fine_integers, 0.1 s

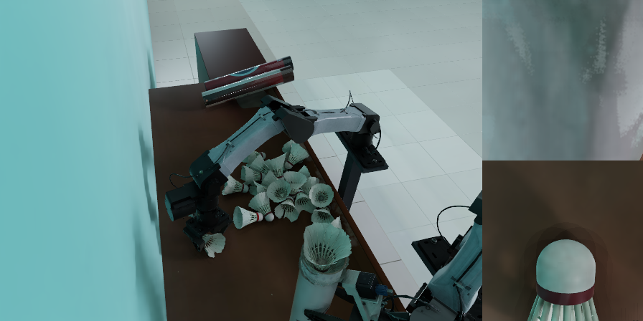R 506 -73 29, 3 7 -100, -85 -52 -7, 74. L 347 249 250, 75 -66 -8, -66 -75 1, 66. Camera 552 524 875, -17 -72 -68, -97 23 0
50574,-7320,2945,-26723,14954,129,7394,34708,24881,25026,18754,-6978,17308,6575

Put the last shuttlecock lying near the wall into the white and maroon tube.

50089,-7252,7444,-26785,14962,100,7380,34703,24876,25024,18754,-6979,17308,5934
